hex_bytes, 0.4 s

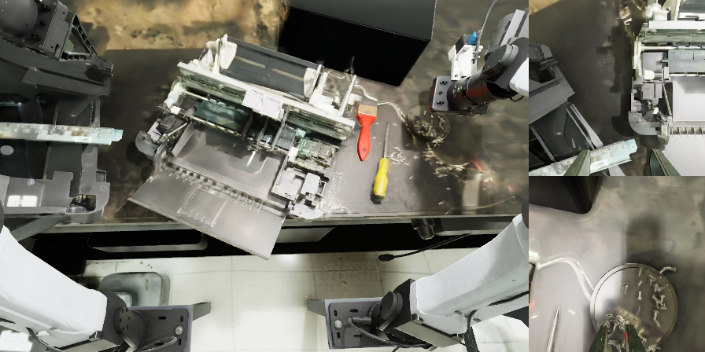R 397 465 386, 12 87 47, 99 -6 -14, 15. L -289 305 350, 17 91 38, 92 -1 -39, 43. Camera 553, 2 92 40, 100 -2 0

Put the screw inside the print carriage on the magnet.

6605BE5C6A445A91B7D988008008008008008008BD
